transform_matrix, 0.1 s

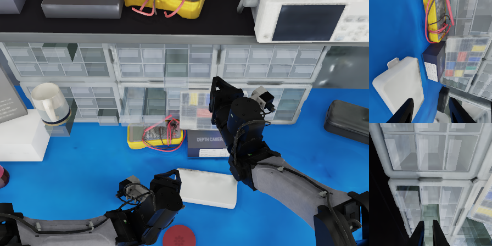R 414 -85 288, 98 19 1, 1 0 -100, 13. L 243 21 102, 86 -28 -43, 42 -9 90, 48. Camera -141 -2 820, 63 0 -78, 1 -100 1
right matrix: 0.188 0.011 0.982 0.414 -0.982 0.002 0.188 -0.085 0.000 -1.000 0.011 0.288; gripper: 0.013
left matrix: 0.293 0.419 0.859 0.243 0.955 -0.090 -0.282 0.021 -0.041 0.903 -0.427 0.102; gripper: 0.048

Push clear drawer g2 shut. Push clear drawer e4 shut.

right matrix: 0.226 -0.012 0.974 0.382 -0.974 -0.007 0.225 -0.046 0.004 -1.000 -0.014 0.289; gripper: 0.011
left matrix: 0.269 0.344 0.900 0.268 0.963 -0.124 -0.241 0.068 0.029 0.931 -0.364 0.118; gripper: 0.028
